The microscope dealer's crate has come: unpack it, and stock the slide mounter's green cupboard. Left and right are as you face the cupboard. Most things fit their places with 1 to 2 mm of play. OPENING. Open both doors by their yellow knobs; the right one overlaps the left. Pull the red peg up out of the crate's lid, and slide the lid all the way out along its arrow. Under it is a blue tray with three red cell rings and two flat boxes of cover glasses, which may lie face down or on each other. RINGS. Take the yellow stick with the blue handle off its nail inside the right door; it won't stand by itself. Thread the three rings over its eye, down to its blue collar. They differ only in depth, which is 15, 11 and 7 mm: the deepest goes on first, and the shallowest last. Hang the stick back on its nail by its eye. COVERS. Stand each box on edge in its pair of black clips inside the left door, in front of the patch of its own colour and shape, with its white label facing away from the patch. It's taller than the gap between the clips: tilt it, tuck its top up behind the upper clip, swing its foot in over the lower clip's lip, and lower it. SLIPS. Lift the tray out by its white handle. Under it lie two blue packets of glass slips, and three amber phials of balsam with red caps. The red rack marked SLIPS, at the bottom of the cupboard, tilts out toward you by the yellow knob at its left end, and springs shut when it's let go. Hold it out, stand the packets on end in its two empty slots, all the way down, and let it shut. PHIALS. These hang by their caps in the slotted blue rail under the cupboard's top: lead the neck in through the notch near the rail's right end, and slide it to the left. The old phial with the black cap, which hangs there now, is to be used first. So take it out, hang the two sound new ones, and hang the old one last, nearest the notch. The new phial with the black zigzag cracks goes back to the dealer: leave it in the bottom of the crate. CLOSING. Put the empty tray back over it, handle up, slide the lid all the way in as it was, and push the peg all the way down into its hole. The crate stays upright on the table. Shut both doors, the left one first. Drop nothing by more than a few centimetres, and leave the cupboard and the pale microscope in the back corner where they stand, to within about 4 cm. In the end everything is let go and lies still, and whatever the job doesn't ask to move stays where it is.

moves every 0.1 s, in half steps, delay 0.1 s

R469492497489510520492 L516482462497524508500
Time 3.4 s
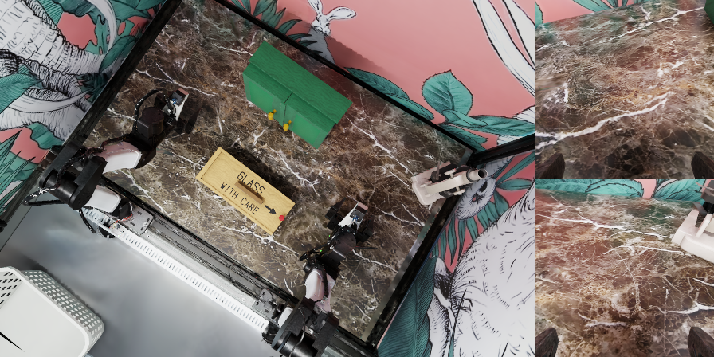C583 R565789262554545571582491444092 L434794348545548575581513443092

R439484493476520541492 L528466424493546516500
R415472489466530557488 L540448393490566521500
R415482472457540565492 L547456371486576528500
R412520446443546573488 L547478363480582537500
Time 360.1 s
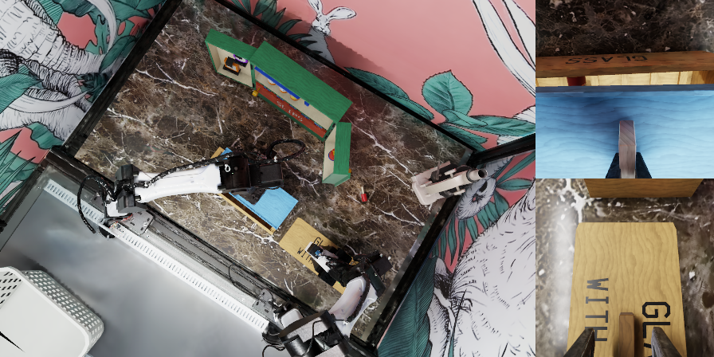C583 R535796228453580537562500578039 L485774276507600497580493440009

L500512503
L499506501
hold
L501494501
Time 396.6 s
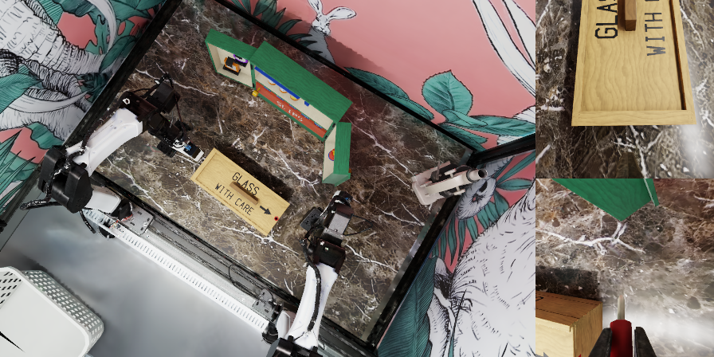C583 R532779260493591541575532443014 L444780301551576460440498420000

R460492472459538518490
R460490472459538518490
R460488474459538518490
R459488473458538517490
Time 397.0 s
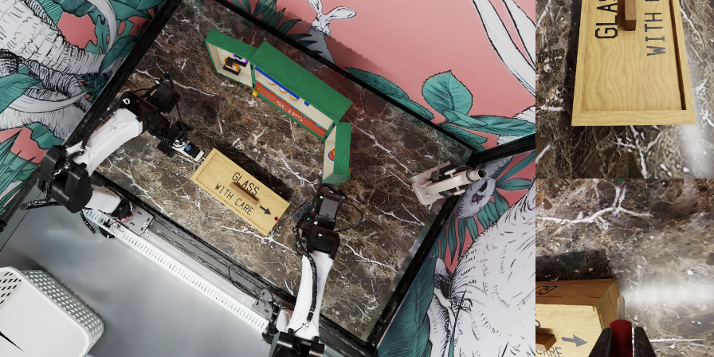C583 R523776259485596524561528426014 L444780301551576460440498420000

R459486473458538517490
R441480472448544524490
R424474469438550531490
R421486469438548531490
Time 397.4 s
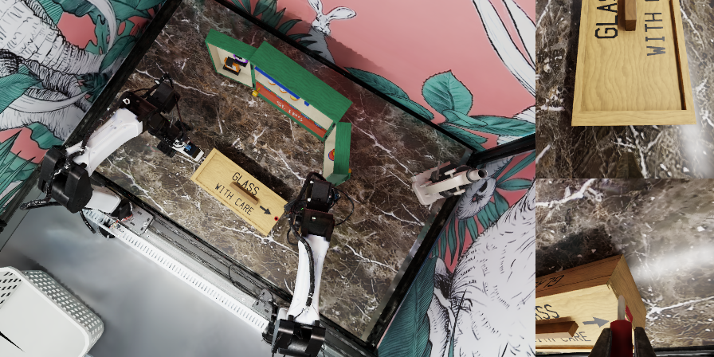C583 R515773260477597507545517412014 L444780301551576460440498420000

R428500462443546528490
R456512459458534517490
R477516466472522508490
R492510477483514503490
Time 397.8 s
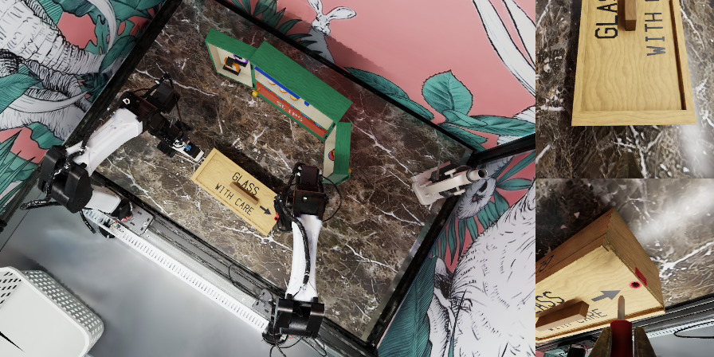C583 R507774259466594493530504405015 L444780301551576460440498420000

R496510479487508501490
R499510479487506499490
R499510479487504499490
R500508480489504497490
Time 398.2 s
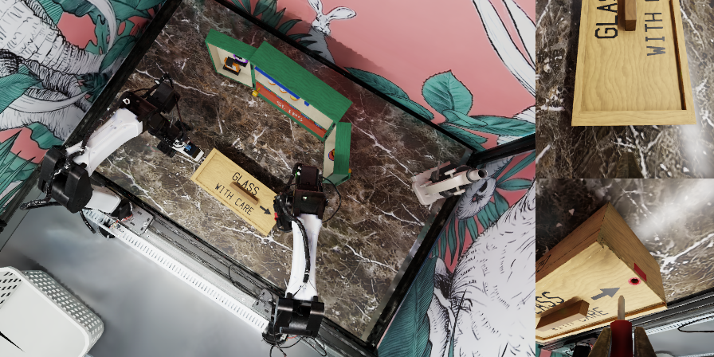C583 R507775258465593493527503404015 L444780301551576460440498420000

R500508480490502499490
R500506480490502499490
R501504484493500499490
R501502490
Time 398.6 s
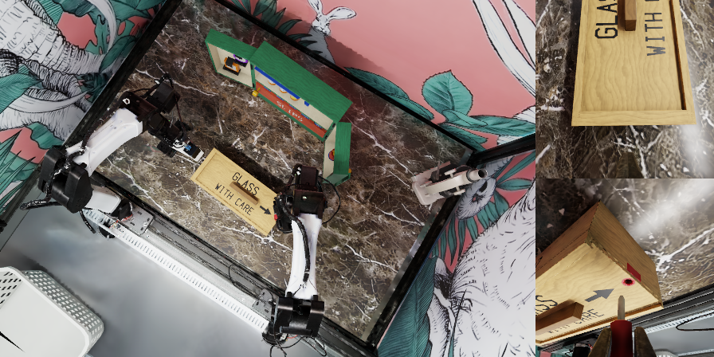C583 R506775257464593490526500403015 L444780301551576460440498420000

R501502496
hold
hold
hold
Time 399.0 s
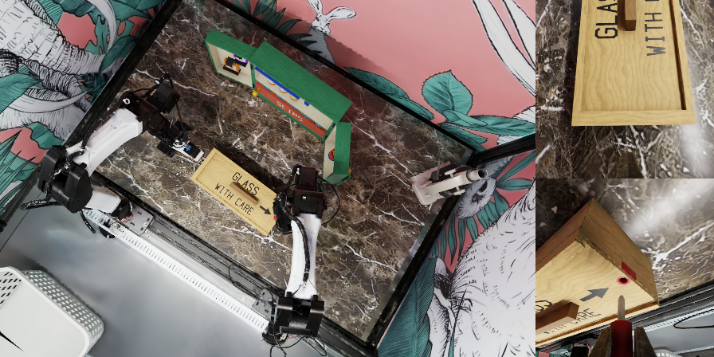C583 R506776256464593489526498403015 L444780301551576460440498420000

hold
R503506500
R503512500
R501512501
R503514506
R504516510
R504514510
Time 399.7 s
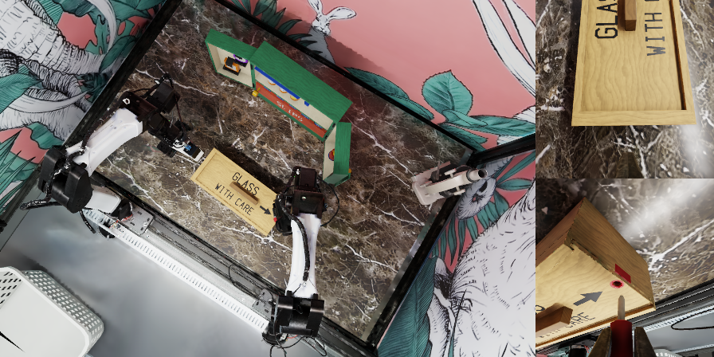C583 R506777255464592487526496403015 L444780301551576460440498420000

R503510511
R504506513
R503504511
R503504511
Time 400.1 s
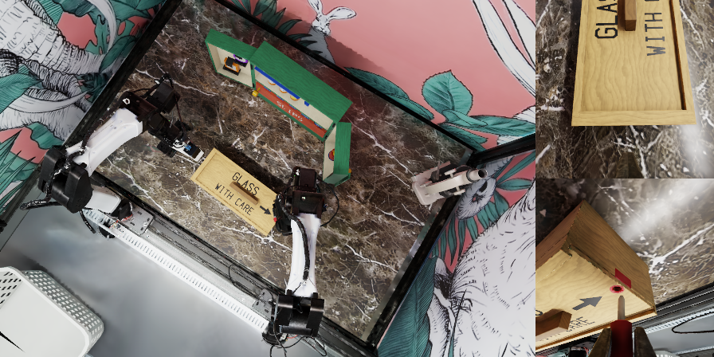C583 R506778255464592487526497403015 L444780301551576460440498420000

R504504510
R503504508
R503502506
hold
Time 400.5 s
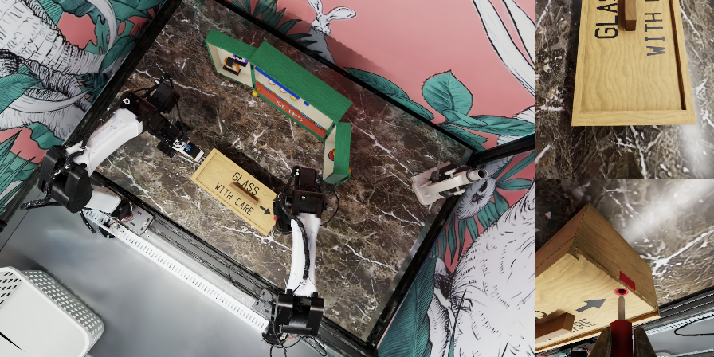C583 R506779256464593489526498403015 L444780301551576460440498420000

hold
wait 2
R499506499497500500490
R497512497
R497518497496500499490
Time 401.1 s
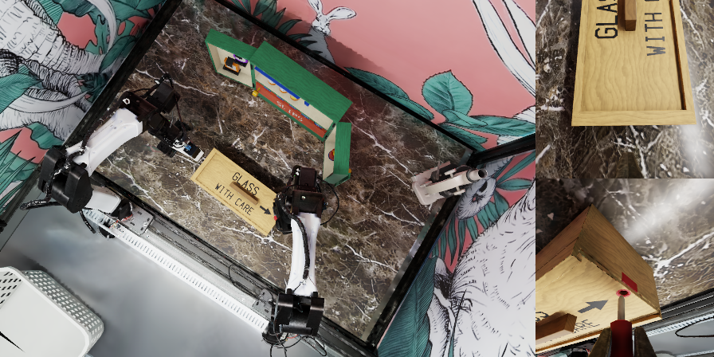C583 R506779256464593489526498403015 L444780301551576460440498420000

R499520499
R499520501
R499520501
R497518503
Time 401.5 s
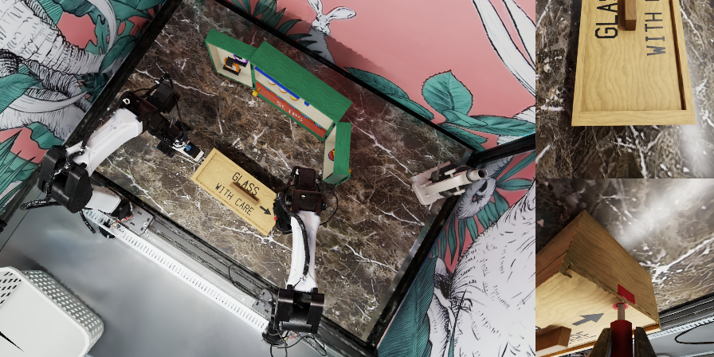C583 R506783256465593487526496403015 L444780301551576460440498420000

R497516503
R497516503
R499518501
R499512501
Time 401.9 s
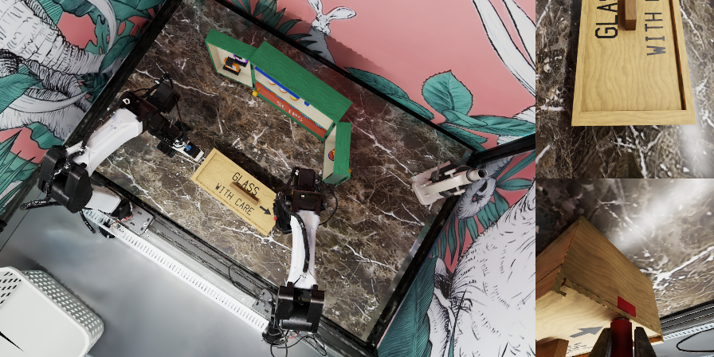C583 R506786256465593487526496404015 L444780301551576460440498420000

R499508501
R499508501
R499508501
R499508501
R499508501
R499508501
R499508501
R499508501
R499508501
R499508501
R499508501
R499508501
R499508501
R499508501500500500517 L501488544497490492500
R499508501500500500517 L501478586494480483500
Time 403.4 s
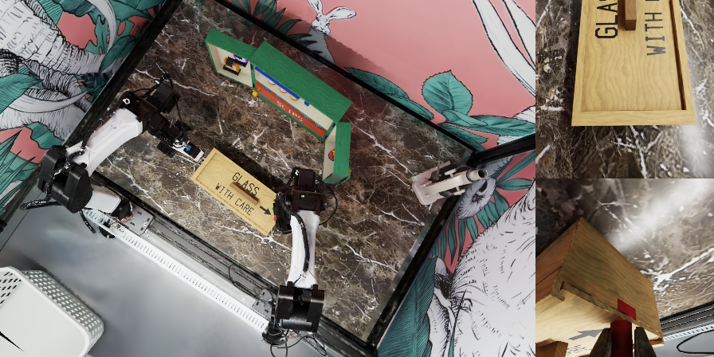C583 R506786256465593487526496404016 L444780302551576460440498420000

R500476500500502500514 L503466624492472475500
R501438501 L505460633494472469500
R521414490514492492500 L510456626493474467500
R538404473527482484500 L511454622493476467500
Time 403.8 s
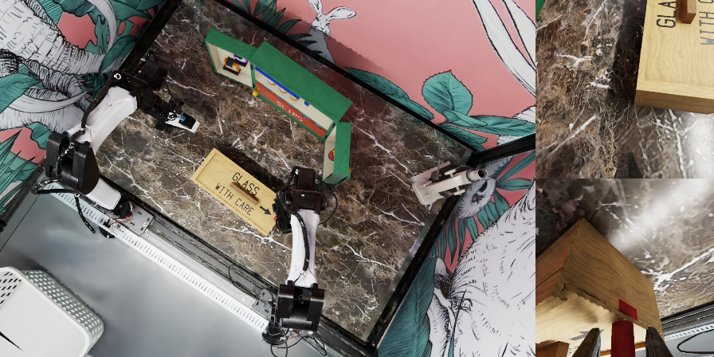C583 R507783257466593488526498404031 L443776324567567468456500410000

R558416468542468475500 L510454623492474466500
R574430477552460468500 L508454624492472466500
R579452500558452462493 L507454626489470466500
R582462526562448458493 L510454629489470466500
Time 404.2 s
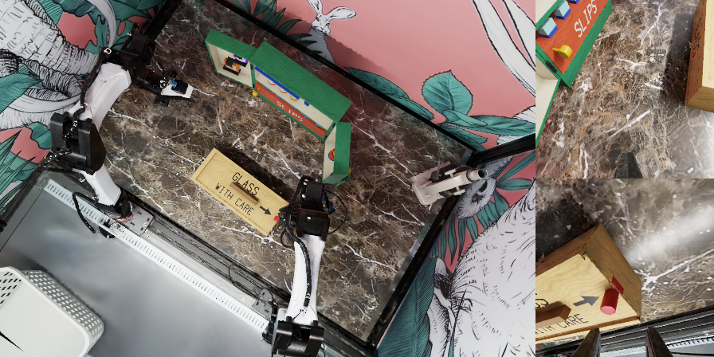C583 R515772252478597506541515410028 L444771345580555477470503405000

R583462544567446456492 L510454634490470465500
R583456552572444456500 L508454636490468465500
R582450557575444453494 L508452639490468465500
R581444561578442453500 L507450640490468465500
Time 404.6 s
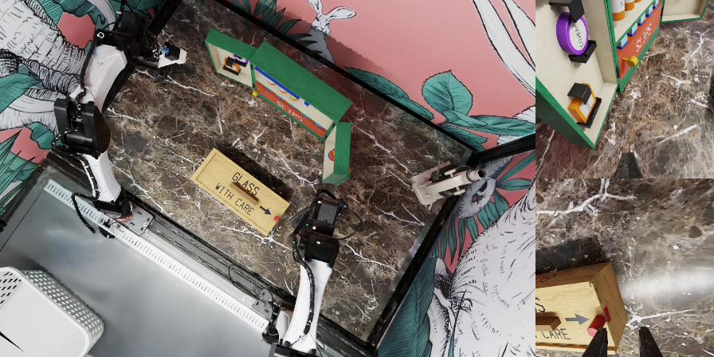C583 R525771254490596527561527426020 L444766363589543487485501401000

R578438567579440452494 L534446633493470467500
R575434569582438452495 L559444622494474469500
R569428572582436452494 L588452593497480477500
R565422571585436449500 L607458571501488482500
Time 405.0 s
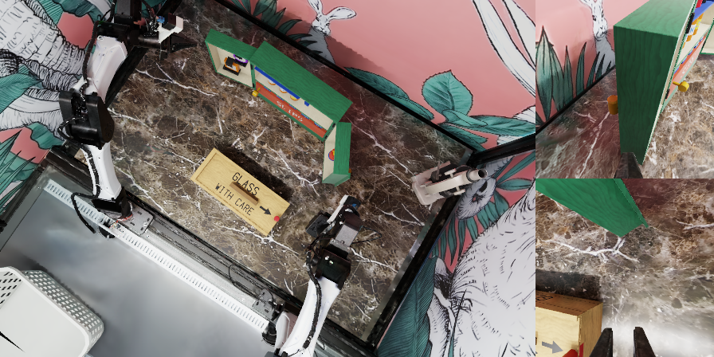C583 R538769258498585553581533451013 L448762382595531500501496400000

R564414572588434449500 L610476548504492487500
R561412569588434446500 L599492540507492493500
R559414568588432446495 L551500517507488496500
R554414562586432445495 L511500497508486497500
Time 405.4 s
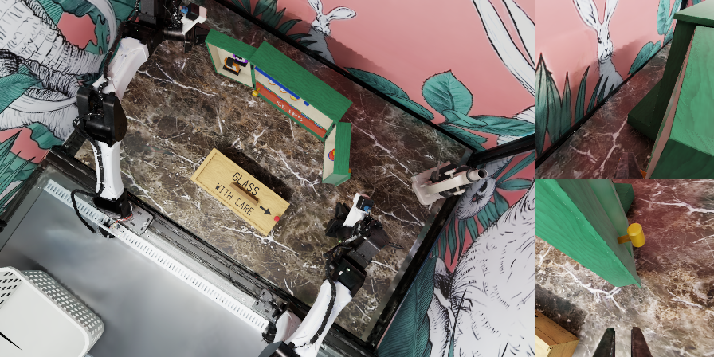C583 R550766264496563577594528483008 L465760385597525499500493400000

R535422572578438451495 L470494470510484499500
R515428583571446455500 L452468455516482499500
R494436593554460463500 L448442445524480496500
R483438596542474472500 L452434443528478494500
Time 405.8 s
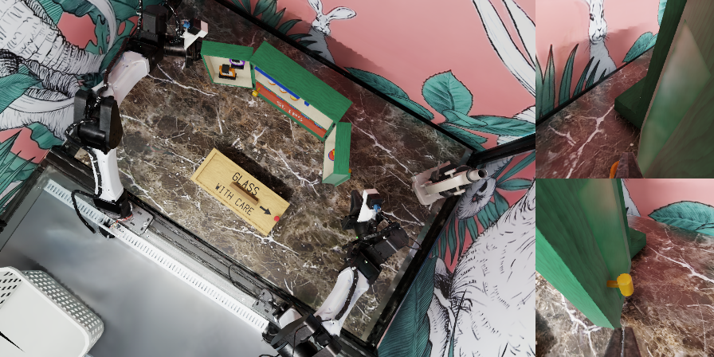C583 R558766273484541590598515511000 L462767376596528502506485401000

R486432571533484476500 L465444439525478494500
R499436541525492483500 L476456436524478496500
R511444520518496487500 L489462435521478496500
R513450513516498490500 L499462434521476496500
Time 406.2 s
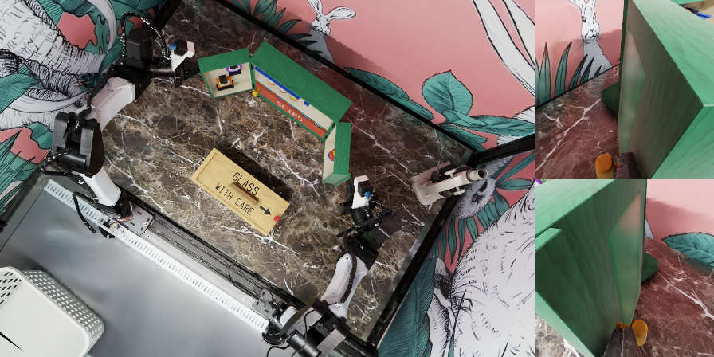C583 R554764282478534592598506521000 L455764361596528510514488402000

R511456511514498492500 L514460432521476496500
R510460510513498493500 L523458432520474494500
R507464507511498494500 L533458439520472494500
R504476504507498496500 L540458446518470493500
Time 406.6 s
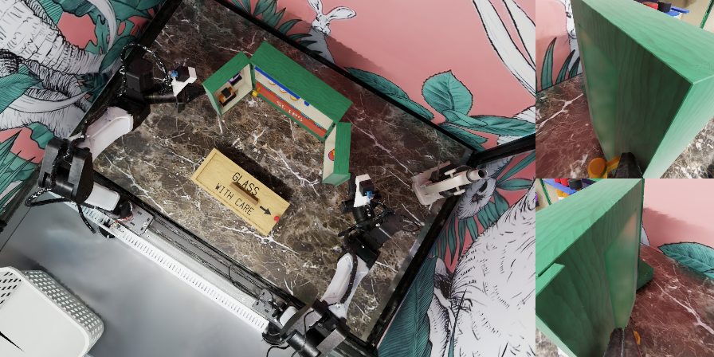C583 R555760284479530593598502521000 L458764342594529518522490403000

R500488500 L551460455518468493500
R497494500 L557460463517466492500
R497496497 L565460475516464490500
R499496499 L569460485514462489500
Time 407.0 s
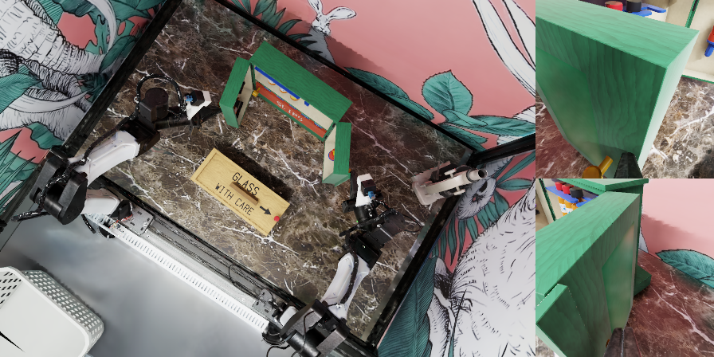C583 R556759284479529593598501522000 L469764328592531524528493404000

L572458499514462489500
L574460509513460487500
L571460526511462489500
L572452535511462486500
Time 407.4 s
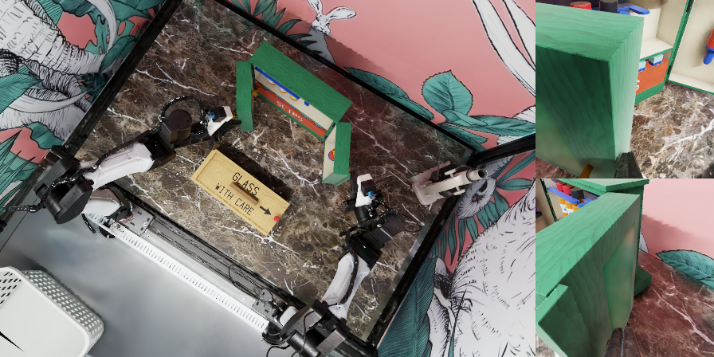C583 R556759284479529593598501522000 L482766321589533532535494407000

L564444544514466483500
L558446544514468483500
L552452541511472483500
L549452541510474484500
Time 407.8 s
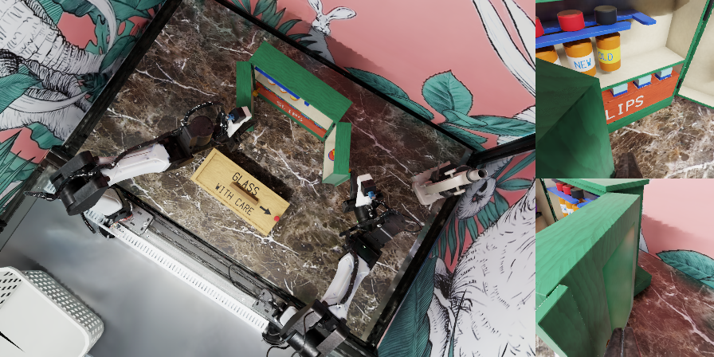C583 R556759284479529593598501522000 L491765323586533540543496410000

L544450538510476484500
L538452541510476484500
L531456542510476484500
L528460542509478486500
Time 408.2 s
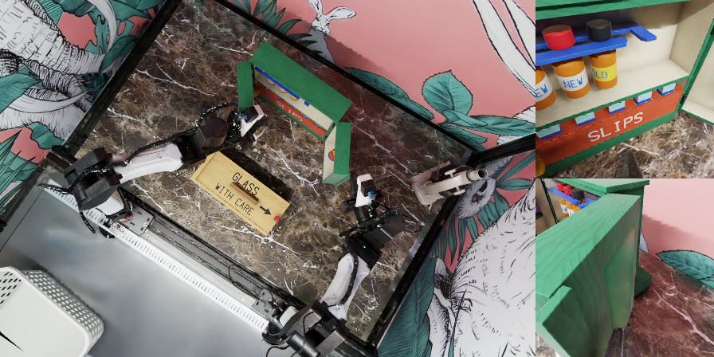C583 R555759284479529593598501522000 L499764324584531544547496412000

L527462544508478489500
L524462547508478489500
L518462552508476489500
L513460558507476487500
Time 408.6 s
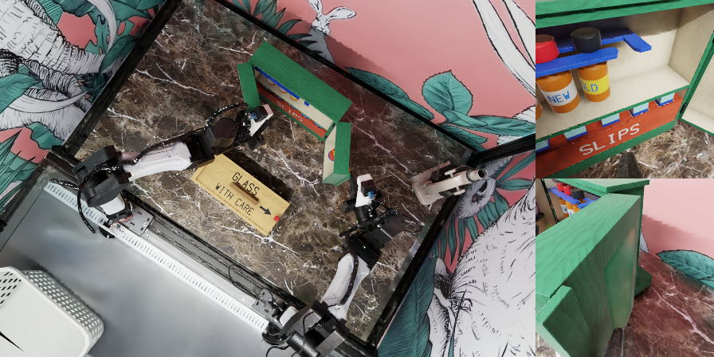C583 R555759284479529593598501522000 L505764325584531545548497412000

L504462558507476487500
L494462557509476486500
L489462557509476486500
L487462555509476486500
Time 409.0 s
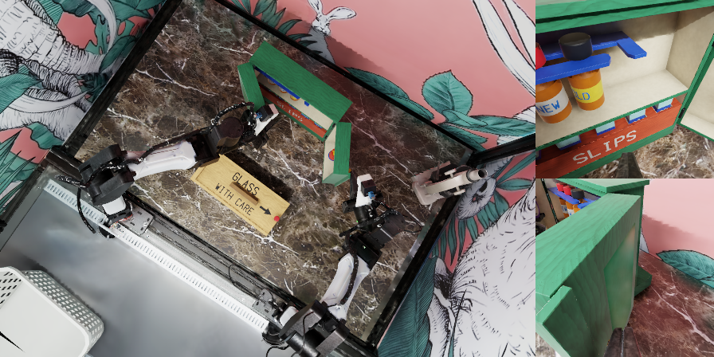C583 R555759284479529593598501522000 L507764325584531544547497412000

L487460555509476486500
L487460555509476486500
L487462555509476486500
L484462552507476487500
L484462552507476487500
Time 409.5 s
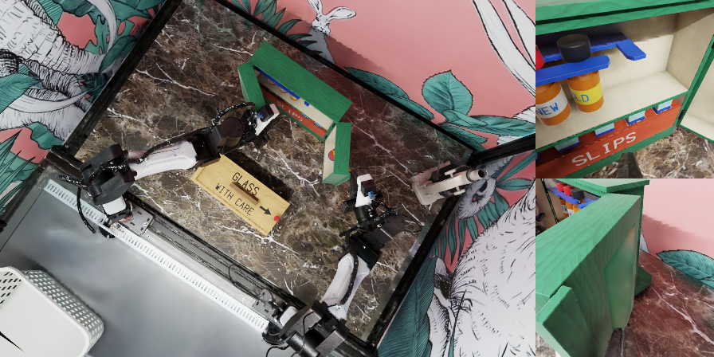C583 R555759284479529593598501522000 L508764325584531544547497412000

L484462552507476487500
L484462552507476487500
L484462552507476487500
L482462552507476487500
L482462552507476487500
L482464552507476487500
L483462551507476487500
L500500500500500500500
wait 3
L483492491
L466486477
L451480467
L441470460
L446458455
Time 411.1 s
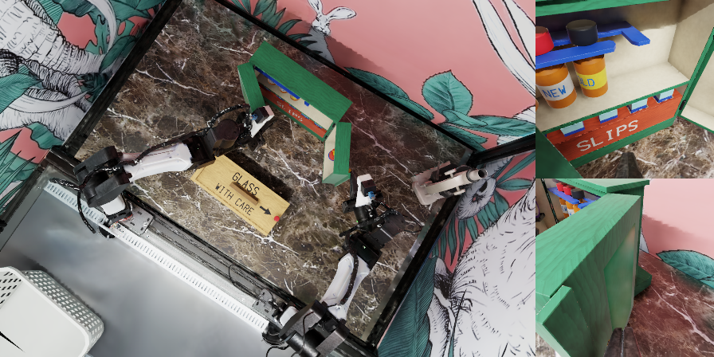C583 R555759284479529593598501522000 L503764323583533545549496413000

L448460450
L451468448
L451474448
L449478449
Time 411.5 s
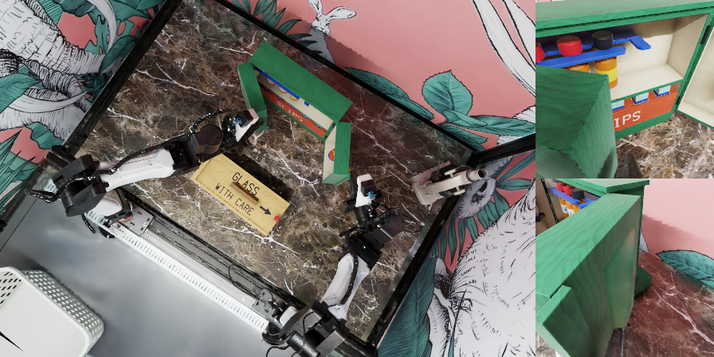C583 R555759284479529593598501522000 L493759320583531547550496414000

L446478452
L452490483504506499500
L460500514504506496500
L473512532506506497500
